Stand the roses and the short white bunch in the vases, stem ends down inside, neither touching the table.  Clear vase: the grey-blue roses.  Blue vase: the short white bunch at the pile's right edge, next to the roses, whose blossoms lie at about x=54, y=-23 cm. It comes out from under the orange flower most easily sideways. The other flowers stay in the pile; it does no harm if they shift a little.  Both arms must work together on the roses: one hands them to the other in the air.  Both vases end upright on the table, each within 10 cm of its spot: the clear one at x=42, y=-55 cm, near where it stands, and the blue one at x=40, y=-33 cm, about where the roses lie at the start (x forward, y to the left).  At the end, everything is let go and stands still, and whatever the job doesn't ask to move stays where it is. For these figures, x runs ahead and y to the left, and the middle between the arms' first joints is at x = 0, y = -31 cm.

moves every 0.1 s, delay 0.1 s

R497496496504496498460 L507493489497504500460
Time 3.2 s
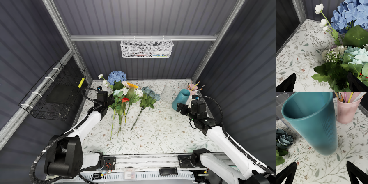C551 R584661345504560580595522478094 L433661365475556579595498531094

R494491491508493497460 L515485478493508501460
R492487489511490496479 L519479471491511501470
R488480490515488495500 L524473467491513502490
R486478492516486494500 L525474466489514502495
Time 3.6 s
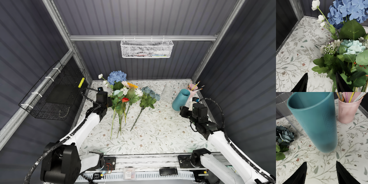C551 R583661341502557582596521484055 L437659359480561577597500525048

R486480493515487494500 L523480467488513502500
R487479493516486494500 L526489466486514502500
R485478491518485493500 L529495465485515503500
R487480493516486494500 L526499469487513503500
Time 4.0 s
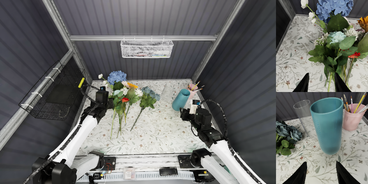C551 R580656337493544589599517500055 L447652349491569572600503509046

R486478492516486494500 L527504472487513502500
R486476492517486494500 L529507474488513502500
R487480492515487494500 L529507478489512502500
R487480491515487494500 L532510480490512502500
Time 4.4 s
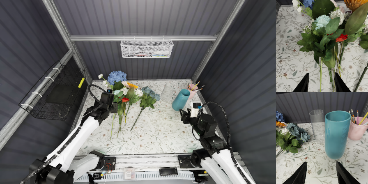C551 R576651333483532593598511514055 L456655341499577564600505494046

R486479490516486494500 L532514482489511502500
R488479490516487494500 L532517483489511501500
R491483493512491496500 L533518484489511501500
R493487497508494497500 L534516484489511501500
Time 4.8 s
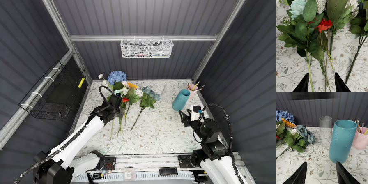C551 R573648330475523594597505525055 L466660336505583555598507482046

R495490500506496498500 L534516485490510500500
R497491501505497499500 L534515485490510500500
R498491501505498499500 L533515485490510500500
R499492501505499499500 L532514485490510500500
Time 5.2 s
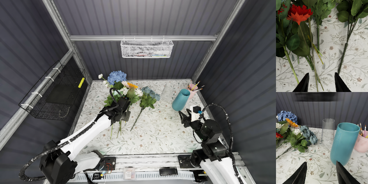C551 R572647329472521594596503528055 L478668331510589544594505467046

R499492501505499499500 L523508489493507500500
R499492501504499500500 L519506491494505500500
R499491501504499500500 L517504492495504500500
R499491501505499500500 L517505493495504500500
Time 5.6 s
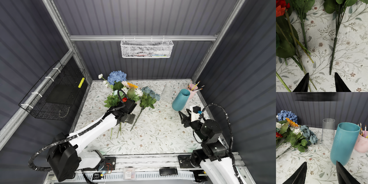C551 R572648329472521593596502529055 L484672328513592537591503460046

R499491501505499500500 L515505493495504500500
R499491501505500500500 L512503494495503500500
R499491501505500500500 L511501495496503500500
R500491502505500500500 L510501496497503500500
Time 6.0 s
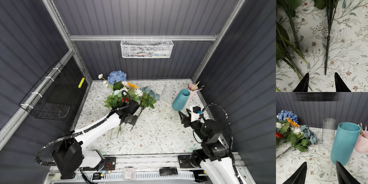C551 R572648329471521593596502529055 L489674326515593532589502455046

R501491502504500500500 L509501495497503501500
R500491502504500500500 L509502495497503501500
R499491501504500500500 L508501496497502501500
R500491501504500500500 L506499497
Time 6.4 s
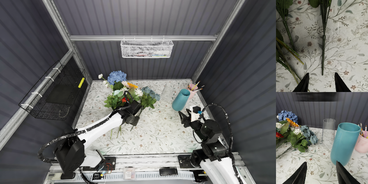C551 R572647329471521593596502529055 L491676325515594530588501453046

R501491502504500500500 L503498499
R501491502504500500500 L502497499
R499491501504500500500 L501498499
R499491501504500500500 L501498499
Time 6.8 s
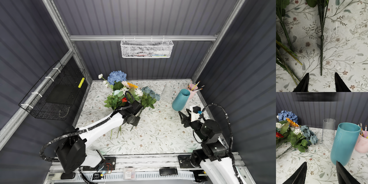C551 R572647329471521593596502529055 L492676324515594530588501452046

R500491501504500500500 L501498499
R501491502504500500500 L501497499
R500491502504500500500 L501497499
R500491501504500500500 L501498498
R500491501504500500500 L500499498
R500491501504500500500 L500500498
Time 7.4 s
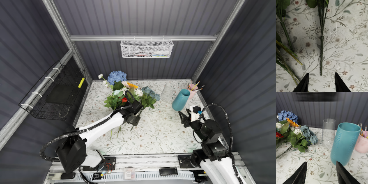C551 R572647329471521593596502529055 L492675325515594529588501452046

R500491501504500500500
R500491501504500500500
R500491501504500500500 L500500498
R500491501504500500500
R500491501504500500500
R500491502504500500500
R500492501504500500500
R500494501
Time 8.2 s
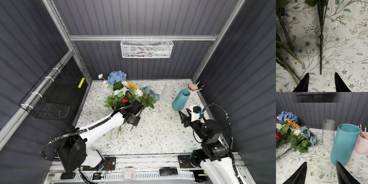C551 R572647329471520594596502529055 L492675324515595528588501452046

R500496501
R501497500
R500498500
hold
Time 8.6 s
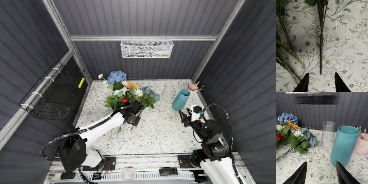C551 R572646329471518594596502529055 L492675324515595528588501452046

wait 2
L502513506500501500500
L504527511
L505531513500502499500
L503534512
L502530512501503499500
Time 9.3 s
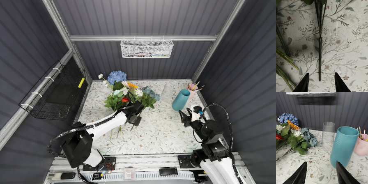C551 R572645329471517594596501529055 L494682326514595527588500452046

L503527512502503499500
L502524510502502499500
L501521508
L499518507
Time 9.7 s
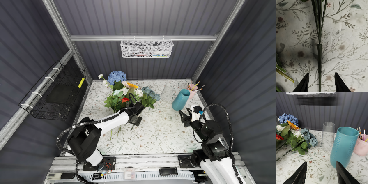C551 R572645329471517594596501529055 L495689329515595527587500450046

L499516506
L497515504
L497515503
L496515502
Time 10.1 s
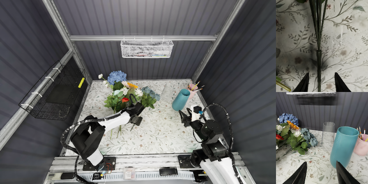C551 R572645329471517594596501529055 L497692331516595528587500450046

L496516502
L495513501
L494510500
L494507499
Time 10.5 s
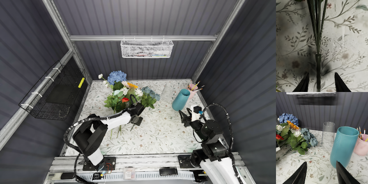C551 R572645329471517594596501529055 L497695332516594528587500450046

L493507499
L493507498
L493507498
L493507498
L493507498
L493507498
L494506498
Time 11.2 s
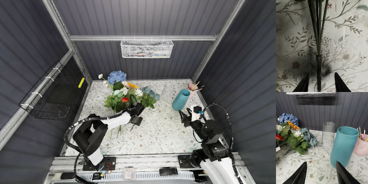C551 R572645329471517594596501529055 L497696332516594528587500450046

L497503500
hold
hold
hold
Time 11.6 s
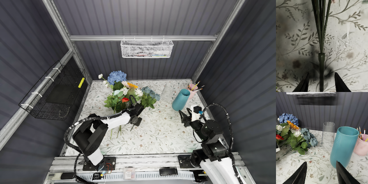C551 R572645329471517594596501529055 L496697332516595528587500450046

hold
R500500500500500500540 L500500500500500500460
R500500500500500500540 L500501499500500500460
R500500500500500500521 L500501499500500500476
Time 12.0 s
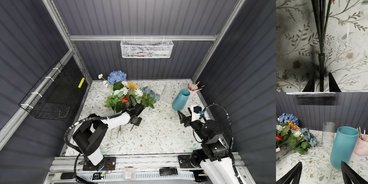C551 R572645329471517594596501529083 L496696332516595528587500450015

L500500499500500500494
L500500499500500501494
L500500499500500501494
L497486502505500498494
L494471504510499494494
L492462505514498493494
L495449511519497490494
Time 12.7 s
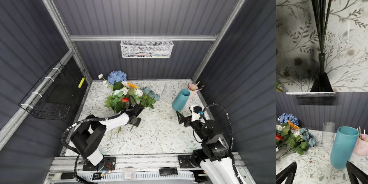C551 R572645329471517594596501529094 L494695330517594529587500450007

L501441517522497488494
L501445518522497489494
L504448516521501487494
L506451515521505485494
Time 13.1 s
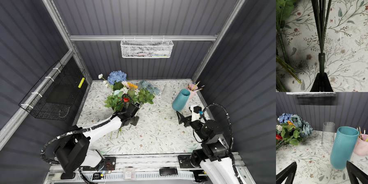C551 R572645329471517594596501529094 L492682332525586543587499451006

L511451513522509482494
L517447513523511479494
R492501510499507500500 L524443512524514477494
R484503521499515500500 L527440511524515477494
